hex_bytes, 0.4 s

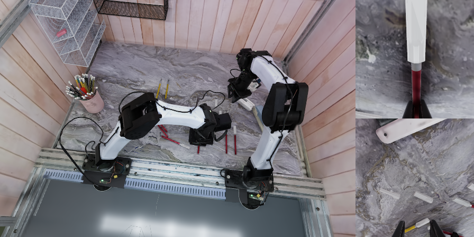R 275 749 511, -13 99 -6, 37 0 -93, 24. L 119 834 317, 2 100 -2, 99 -2 -13, 7. Camera 850, 2 88 47, 100 -2 0

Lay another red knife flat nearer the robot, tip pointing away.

800800800800800800BB08007FC7FB7F87F3803FFF
